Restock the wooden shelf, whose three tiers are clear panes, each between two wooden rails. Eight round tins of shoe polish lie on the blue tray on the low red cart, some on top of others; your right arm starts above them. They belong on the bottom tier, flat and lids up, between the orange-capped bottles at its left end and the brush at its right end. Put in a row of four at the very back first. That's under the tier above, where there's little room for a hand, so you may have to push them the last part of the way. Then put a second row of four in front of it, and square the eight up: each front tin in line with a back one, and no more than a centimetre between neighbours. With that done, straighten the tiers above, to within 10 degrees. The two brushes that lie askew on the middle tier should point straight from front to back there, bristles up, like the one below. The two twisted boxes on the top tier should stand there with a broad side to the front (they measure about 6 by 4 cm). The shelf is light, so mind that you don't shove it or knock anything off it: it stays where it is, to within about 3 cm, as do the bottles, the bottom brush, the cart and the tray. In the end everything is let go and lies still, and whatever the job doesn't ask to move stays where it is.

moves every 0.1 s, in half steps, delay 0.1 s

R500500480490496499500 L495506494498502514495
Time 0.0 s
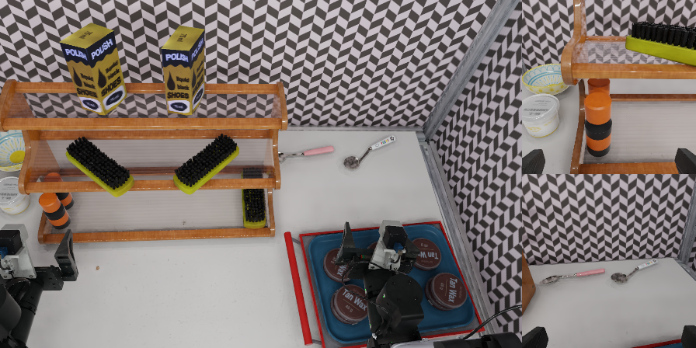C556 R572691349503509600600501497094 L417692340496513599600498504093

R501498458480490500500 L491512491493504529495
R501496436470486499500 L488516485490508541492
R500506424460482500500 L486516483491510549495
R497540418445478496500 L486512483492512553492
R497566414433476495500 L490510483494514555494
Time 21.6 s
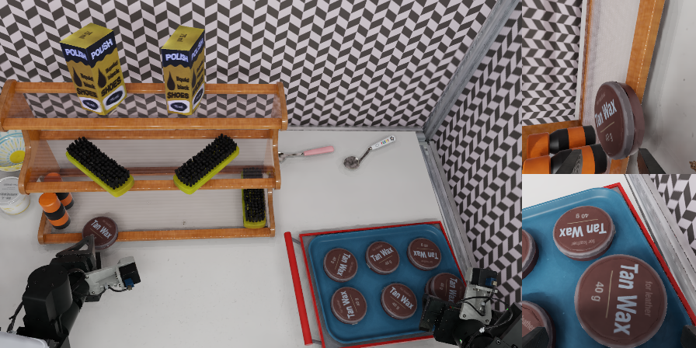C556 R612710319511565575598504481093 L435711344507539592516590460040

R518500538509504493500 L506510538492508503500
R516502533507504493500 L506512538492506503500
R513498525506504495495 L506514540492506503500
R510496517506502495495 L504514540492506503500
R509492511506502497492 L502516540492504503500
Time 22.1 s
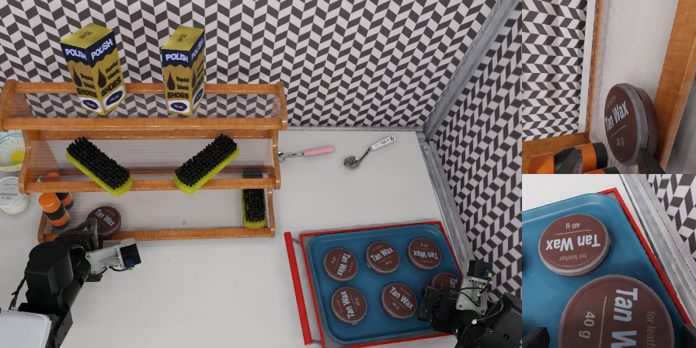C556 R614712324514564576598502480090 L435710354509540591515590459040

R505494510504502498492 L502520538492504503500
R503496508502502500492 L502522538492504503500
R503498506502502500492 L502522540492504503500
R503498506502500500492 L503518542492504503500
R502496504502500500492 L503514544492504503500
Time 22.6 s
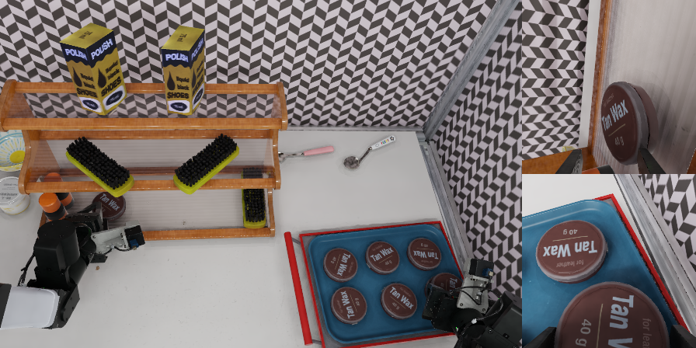C556 R614712325515563577598502480077 L435711363509541591515590459040

R500476504500500500492 L503512544494504503500
R498454502500500500492 L501514542492504503500
R482432502500500500495 L500514536494504503500
R466418502502500498495 L501512532496504502500
R445428498502498500506 L502512518496504504500
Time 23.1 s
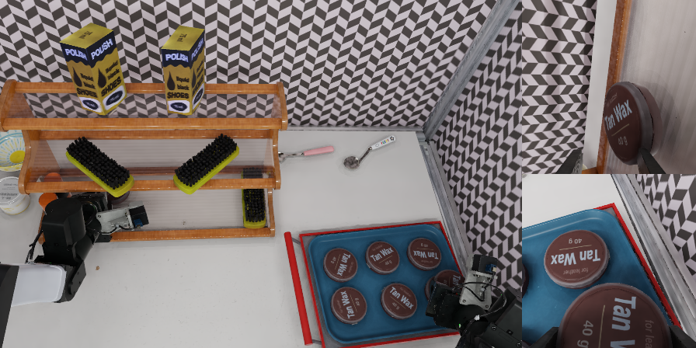C556 R613706326515562577598501480071 L435711374509540591515590459040

R435446493 L503514506494504505500
R427466492494500505500 L501514474494504503500
R425474496 L500516448494504503500
R426480500498502500500 L499512420494504503500
R430482502500502500500 L500488409
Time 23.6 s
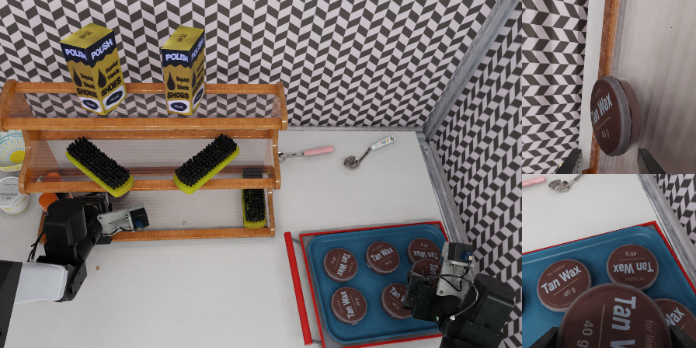C556 R597698327510562578599501487071 L435714372509542590515589457040

R432486503502504500500 L502476407
R434490503502504500500 L502470409506504501500
R434494503504504498500 L501464413508502501500
R438494503504506498500 L501464415510502501500
R438494505504506498500 L493464416510500501500
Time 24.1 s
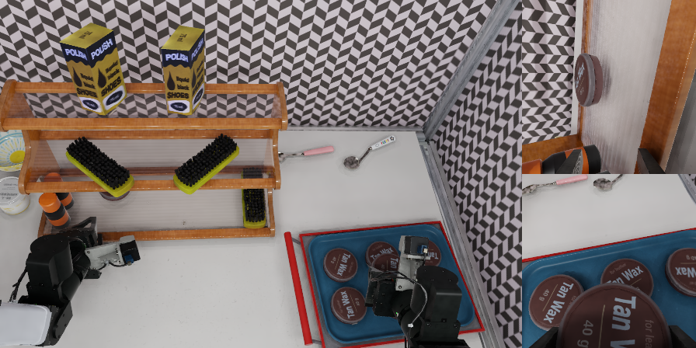C556 R579697328503562579600502494071 L434713355509544589514588455040

R439494509506508499500 L485466417510498501500
R439490513506508499500 L471470421512494501500
R436480519512506499500 L460474426512490501500
R434470525514506500500 L452478433510488501500
R431462530516506502500 L451480439510488501500
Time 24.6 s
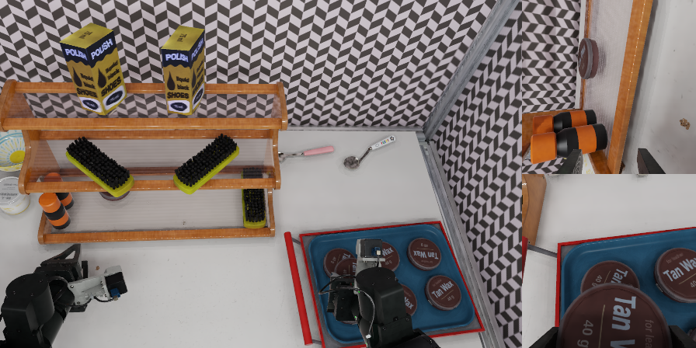C556 R561701327500564576600499501071 L430709336506541591516590459040

R429458532519506504500 L463480452510490501500
R427460530517506504500 L471486459508494501500
R427464530517504504500 L487490475506498501500
R425464530517504504500 L496492484
R425466530515502504500 L503492492
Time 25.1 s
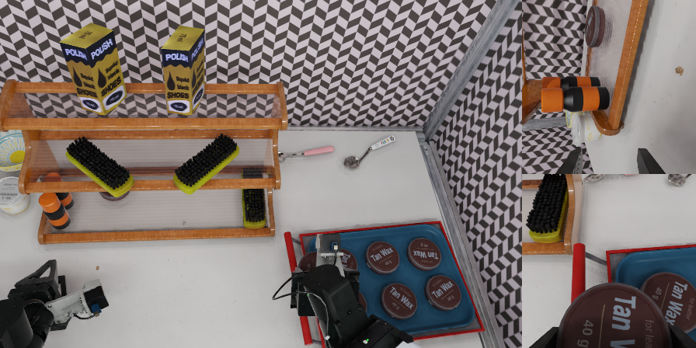C556 R544700330496562578600498506071 L422707329499537593519591463040

R421468529515502504500 L503496492
R421472531515500504500 L503496492
R419476531515500504500 L503496492
R421480533515498504500 L503496494
R419480533515498504500 L504496498
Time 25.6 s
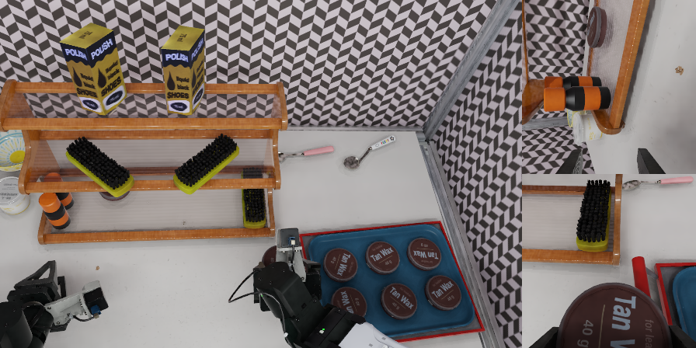C556 R528700332492561579599498511071 L422707328499537593519591464040

R417482535515496506500
R415484535513494507500
R416488537513494507500
R413488536513492505500
R413490536513490505500
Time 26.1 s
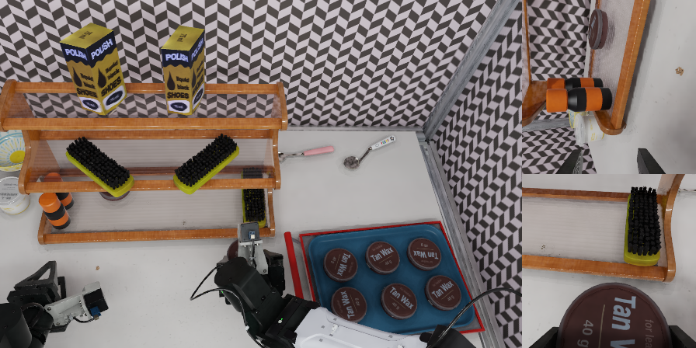C556 R511703336486558580598499517071 L423706328500536593518592465040

R413490534512490503500
R411492534512490503500
R409494532512488503500
R409494532512488503500
R411496532510486503500
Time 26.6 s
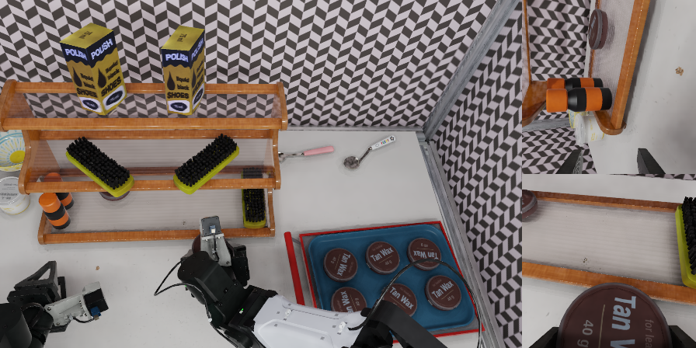C556 R494706341480556581597500524071 L423706328500536593518592465040

R409496532510488503500
R407498530508488503500
R410500526508490501500
R420500521506492501500
R435500517504494500500
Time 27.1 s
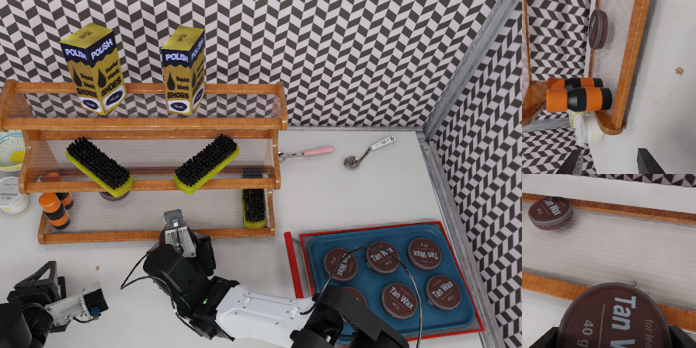C556 R477709347473552581595501531071 L423706328500536593518592465040

R449500516
R461502514
R469504511
R475506507
R479506506
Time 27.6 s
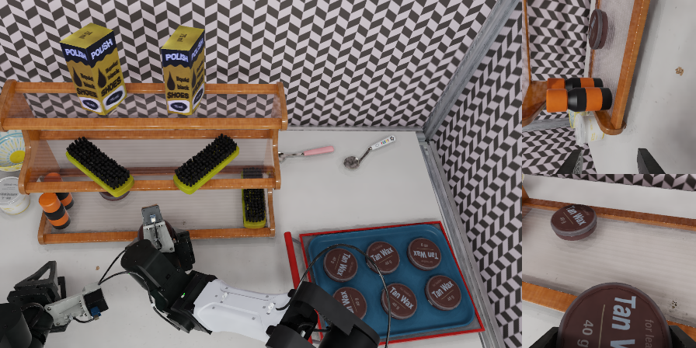C556 R466710349470551581594502533071 L423706328500536593518592465040

R481504506
R481502508
R483500508
R485500508
R491498507
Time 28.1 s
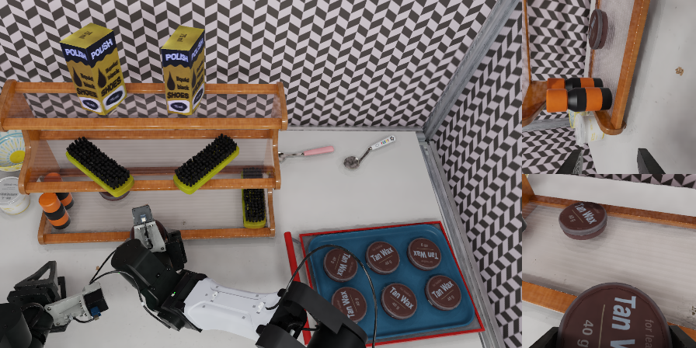C556 R462712350470551580594501534071 L423706328500536593518592465040

R495498507
R499496506
R501496506
R501496506
R499494506
R501496506
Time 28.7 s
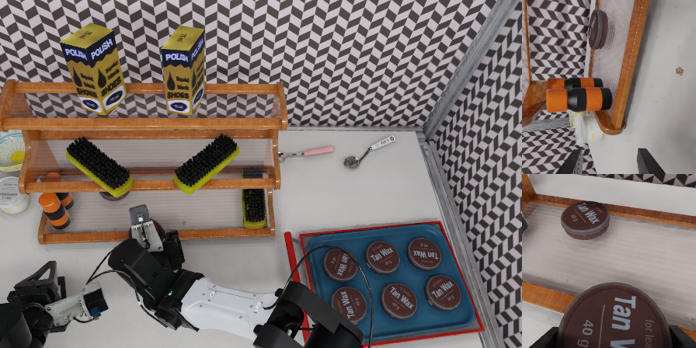C556 R461712350470552580594501534071 L423706328500536593518592465040

R500498504
hold
hold
hold
hold
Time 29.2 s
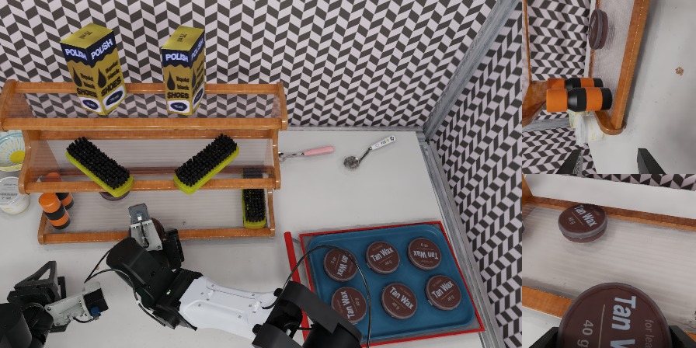C556 R461712351472551581594500533071 L423706328500536593518592465040

hold
R496508515
R491520527
R490528533
R494532535
R501526530
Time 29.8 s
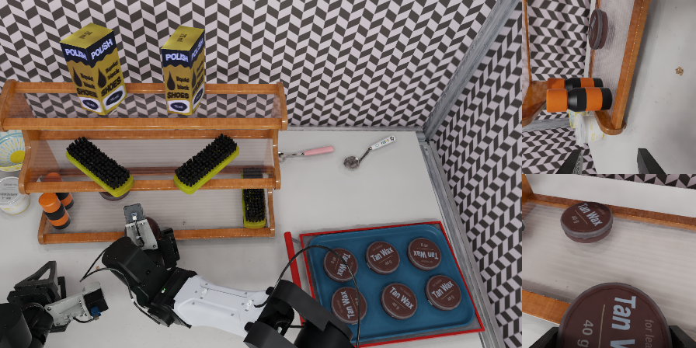C556 R459715352472551581594499534071 L423706328500536593518592465040

R503518528
R500508520501498506514
R498502516501498506511
R499502510500498504518
R501502508498498504511
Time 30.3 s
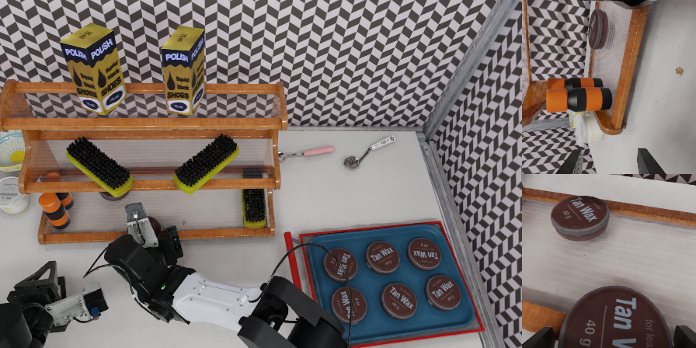C556 R459718355472551582594498533083 L423706328500536593518592465040

R508492495498498502506
R512480483
R521462468
R528440459
R544424457501500506500
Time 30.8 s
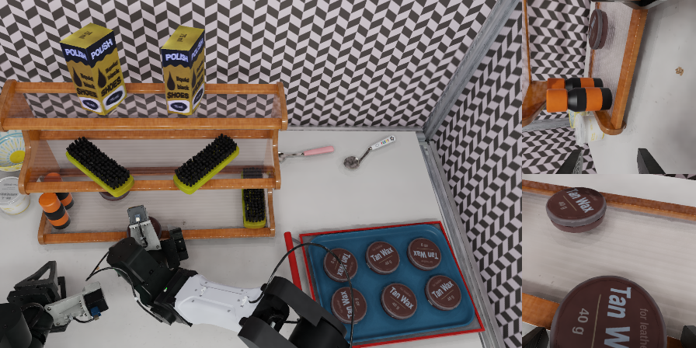C556 R461719353473552581594497533093 L423706328500536593518592465040

R560424459501502508500
R581444467499506506500
R588456474499506506500
R590462480499508508500
R590462480499506508500
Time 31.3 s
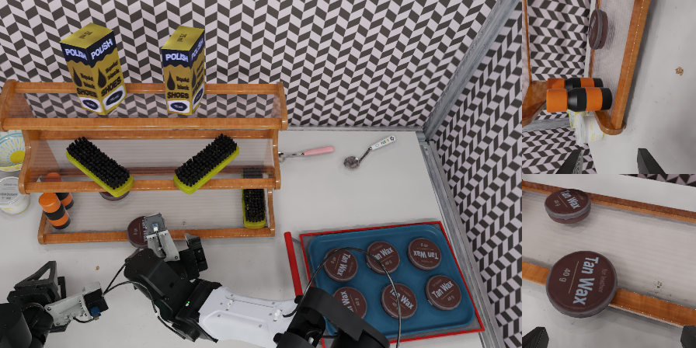C556 R471711345473553580594496534093 L423706328500536593518592465040

R591460486499508510500 L525504503
R591458486499506512500 L551506507
R589462482499506512500 L574508510500498500500
R588466478497504510500 L576510512500492500500
R584468479497504510500 L568504519502486500500
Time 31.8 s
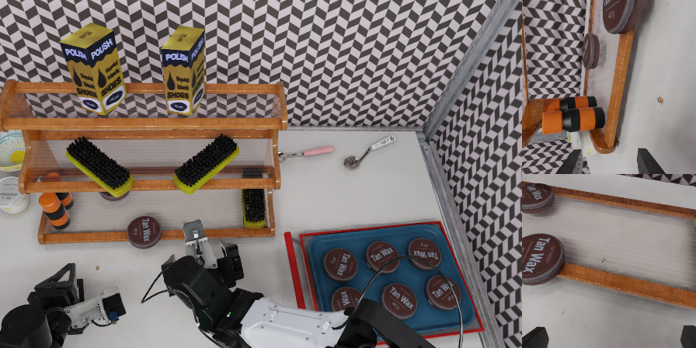C556 R490707340477554581595495530093 L433708328504538593515591462040

R586472477497502508500 L565498525506482497500
R588476474495502509500 L563498525506482497500
R588480474495502507500 L563500523504482498500
R588482472495502507500 L563502525504484498500
R589488468494502503500 L564508529500484500500
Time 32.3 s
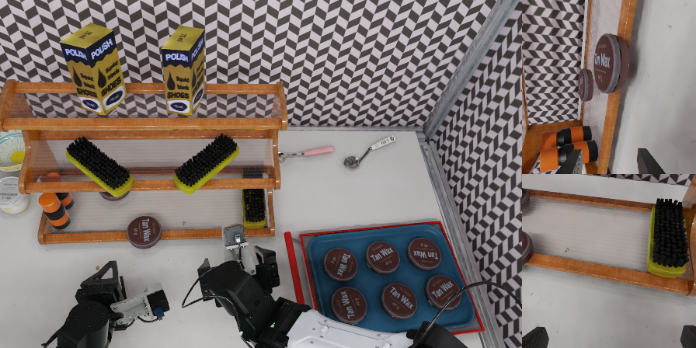C556 R506702336479554581597498526093 L451709331502536593516592464040

R593496466492500501500 L541520542494490501500
R593500464492500499500 L518524554490494503500
R593504464492500499500 L497524551490498503500
R590508460492498499500 L495524543488502503500
R590512458492498499500 L500524522490506503500
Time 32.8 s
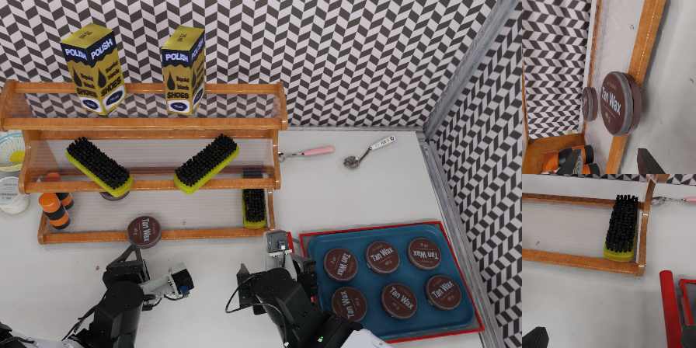C556 R522698332481555582597500523093 L458709339499535594519592465040

R590516458490498499500 L507522511490506505500
R588518458490498497500 L508520503492506505500
R586520456490496497500 L506518503492504505500
R586524454490496497500 L507516505494504505500
R583526453488494497500 L505514506494504505500
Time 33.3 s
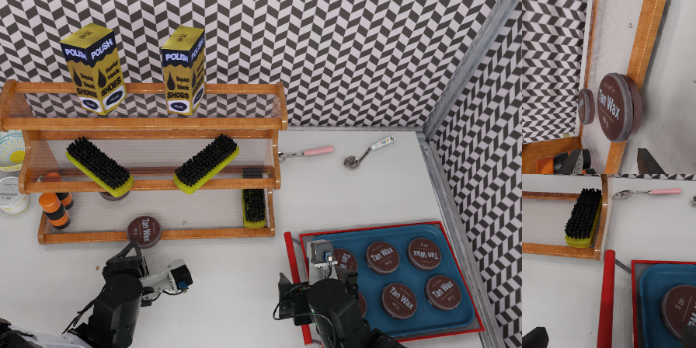C556 R539697327484555582598501519093 L457710341500538593519591463040

R581528451488494497500 L504512504496504504500
R579530449486492498500 L500508502
R575532448486492498500 L500504502
R573536448484490498500
R567538446484488498500
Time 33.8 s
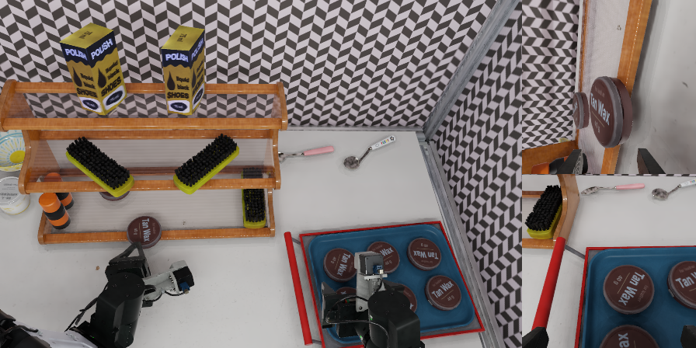C556 R560695321489555583599501513093 L458712342501540592516590461040

R565540447484488498500
R557544448484484500500
R553544450484482502500
R544552457486478504500
R526548463491476507500
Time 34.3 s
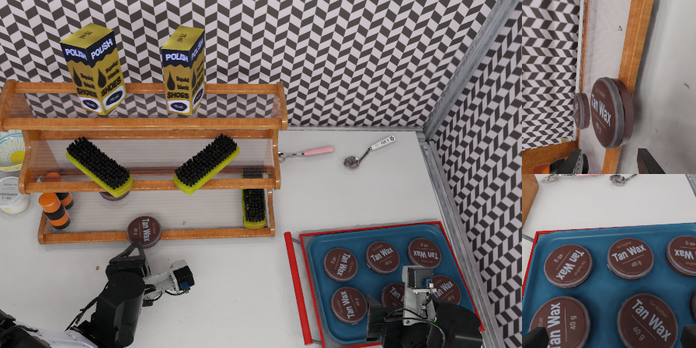C556 R579696316496558581600498506093 L458712342501540592516591461040

R507542473495474509500
R496538480497474508500
R493532487501476508500
R493530489501480508500
R493524493505484508500
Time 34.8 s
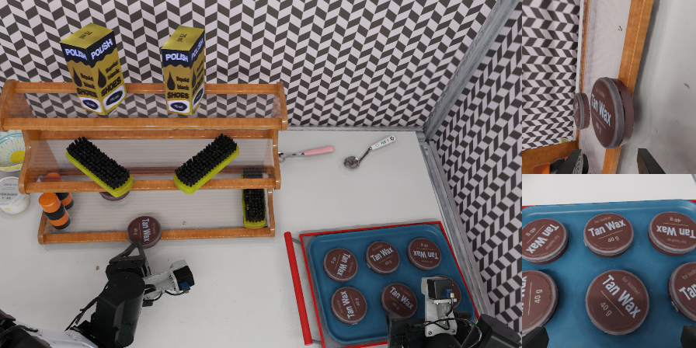C556 R589702312493563577600499510093 L458712342501540592516591461040

R493518495507486505500
R490512497507488505500
R490510497507488505500
R492512497505490508500
R495514494505492508500
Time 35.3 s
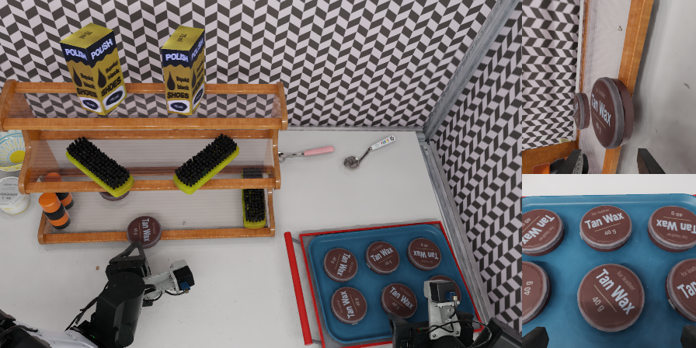C556 R591705312491563577599498513093 L458712342501540592516591461040

R493512495505492508500
R490508497507492507500
R484504498507492507500
R481504496507492507500
R481504496505494508500
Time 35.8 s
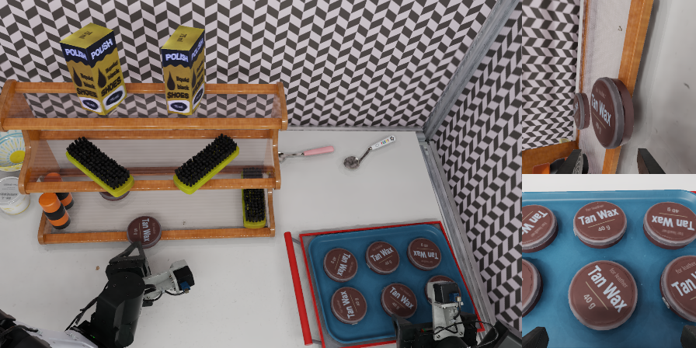C556 R593706312490564577599499514093 L458712342501540592516591461040

R481504494505494508500
R483506494503496508500
R489504495503496506500
R494500499
hold
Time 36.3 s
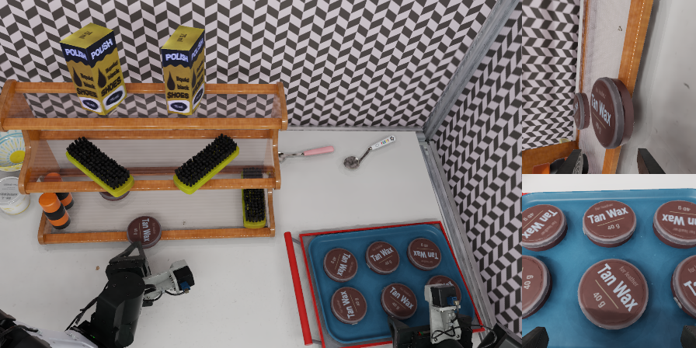C556 R591707311486562577599502516093 L458712342501540592516590461040

hold
hold
hold
R498514514 L499504512498498500500
R497528528 L499510524496496500500
R498534540 L500508538
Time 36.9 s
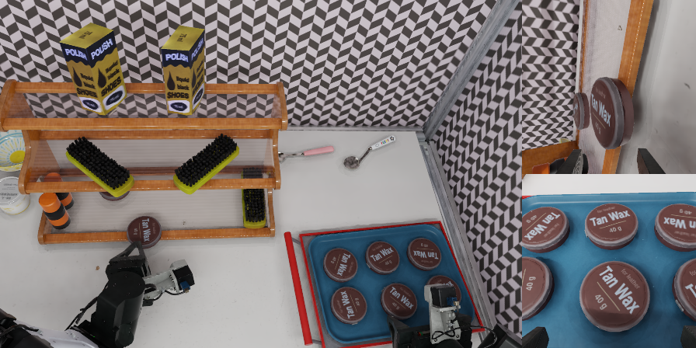C556 R591707311485561578599502517093 L458712342501540592516590461040

R505536548500506498500 L499508542494500501500
R513522549503510494500 L499506542492502503500
R519512548507510491500 L497506543492502503500
R521504542509512491500 L499508544492504503500
R518504536507510493500 L501512544492504503500
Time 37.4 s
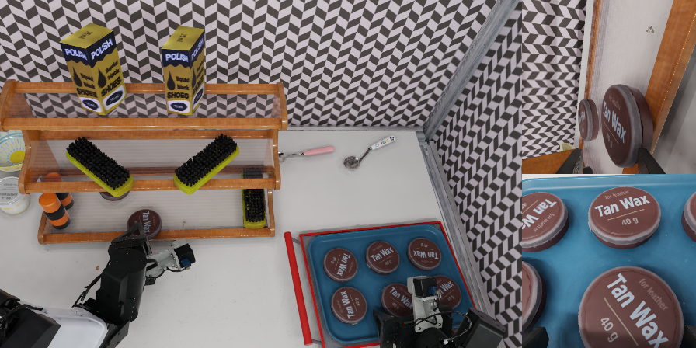C556 R588716318481564575598505520093 L457711353499539592519590461040

R515500527506508495495 L499516542492504505500
R514498519506508495495 L501518542492504505500
R513496513504508496492 L499518542492504505500
R511498509502506496492 L499516544492504505500
R509500507500506498492 L499514546492504505500
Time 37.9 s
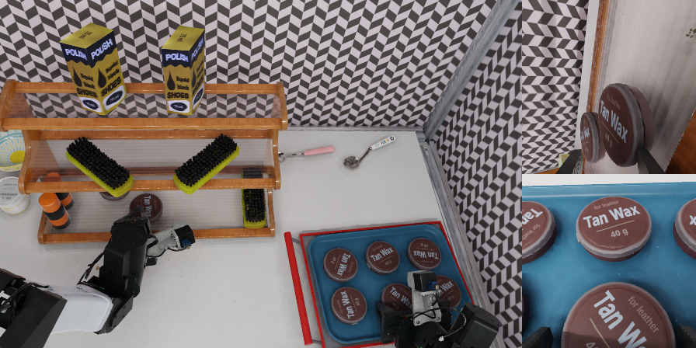C556 R589716321484562577598503518084 L456712363498540591519590461040

R507500505500506498492 L499512548492506505500
R507498505500504498492 L499512548492504505500
R504498504500502498492 L497512547492504505500
R502478502500502500492 L498512540494504505500
R500456502500500500492 L498510536496502502500
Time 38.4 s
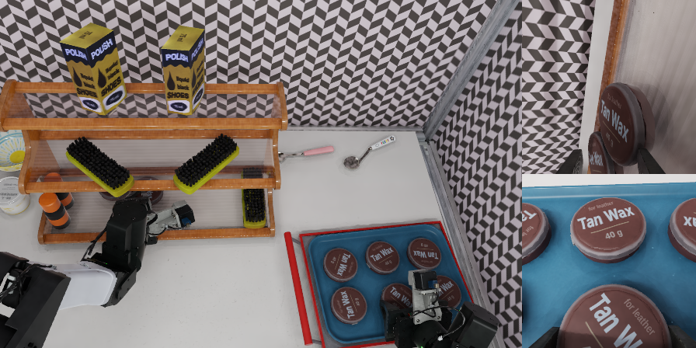C556 R590716321486562577599502516072 L455712374498540591519590461040

R490434501500500500495 L500510520
R480416504502500500495 L503510508494504503500
R466418498498500502506 L506510479496504502500
R459428490494500505500 L507510455496504502500
R453438491492502505500 L510506428
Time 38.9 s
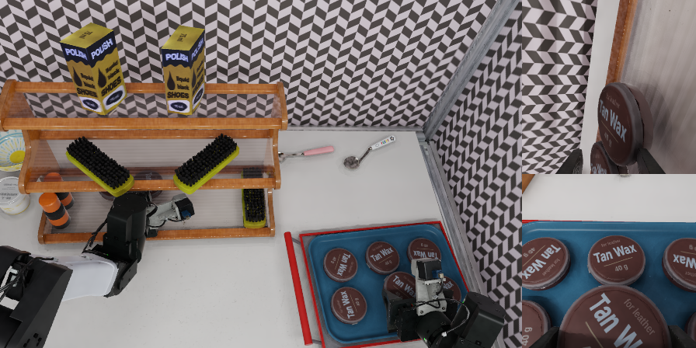C556 R587704323487559580598499517071 L455713377498541591519590460040

R447442492492504505500 L511490414
R439454499494504505500 L516484408
R438460505498506502500 L514478410
R437474513502508502500 L509472413504496500500
R438476519506510501500 L507468413506496499500
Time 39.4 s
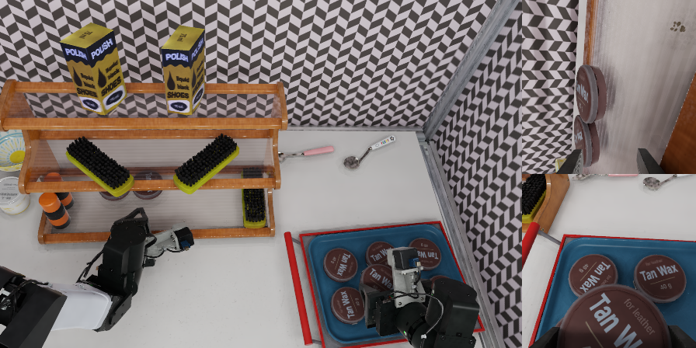C556 R571695322481561577597501523071 L456714360500543590516589457040

R441474527510512501500 L497470414506496499500
R442470537514512502500 L487466419508496497500
R442468540519512504500 L466464429511494495500
R438460545521512504500 L453464435511496495500
R435452547525512505500 L441470442512498497500
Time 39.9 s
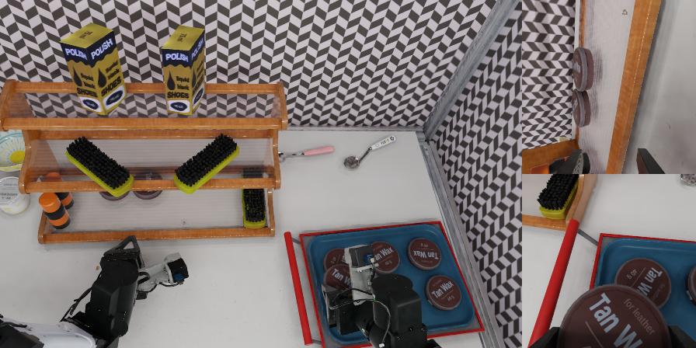C556 R555698323479564574596501527071 L454712343499543590515589458039

R431446550527510507500 L438470446512500497500
R429446552527510509500 L443472454512502497500
R427448550525510509500 L451476455512504499500
R425450550525508511500 L466478465510506499500
R423452551525508511500 L475480473508508499500
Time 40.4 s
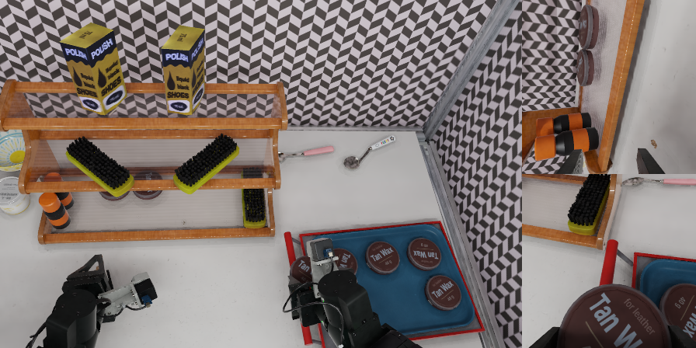C556 R539699327478560577596498528071 L441710332497539592518591462039

R423460551525506511500 L490480485508508499500
R419464551525506511500 L501484490506508499500
R419468553526504513500 L507490493504506502500
R419470553526504513500 L505492493502506502500
R419472555526502515500 L505492493
